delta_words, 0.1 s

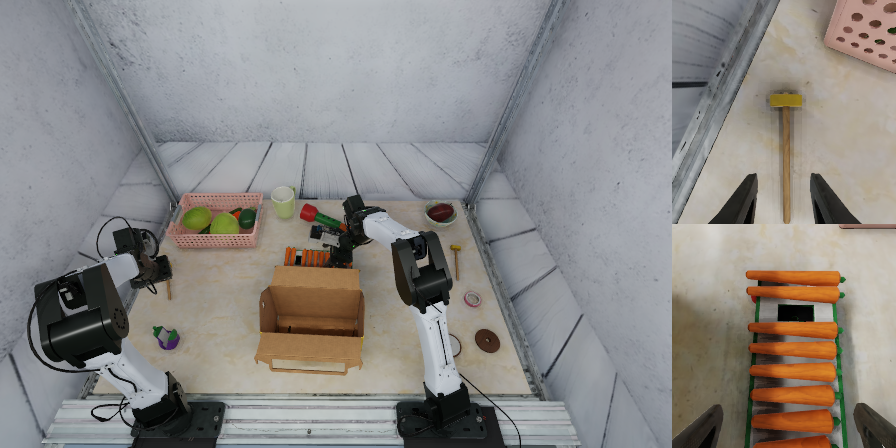R -28 808 577, -65 76 1, 1 0 100, 92. L -526 812 515, -20 87 46, 91 0 40, 39. Camera 875, 0 75 66, 100 -1 0

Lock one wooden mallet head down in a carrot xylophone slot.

R down 2 away 1 tipaway 0 open 1 L left 7 down 33 away 22 tipaway 0 open 1
